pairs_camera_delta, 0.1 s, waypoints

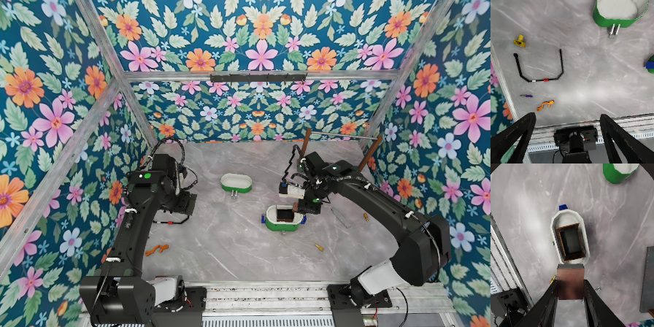R 201 157 799, -23 55 80, 26 -76 59, 35. L -224 147 759, 5 41 91, 99 12 -11, 88. Camera 888, -1 -63 -78

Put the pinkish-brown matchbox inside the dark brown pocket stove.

R: position x=-35 y=+2 z=+22 rotation rx=-0.7 ry=-7.6 rz=-8.6 grip=-2 | L: position x=+0 y=+0 z=+0 rotation rx=+0.1 ry=+0.0 rz=+0.0 grip=-1
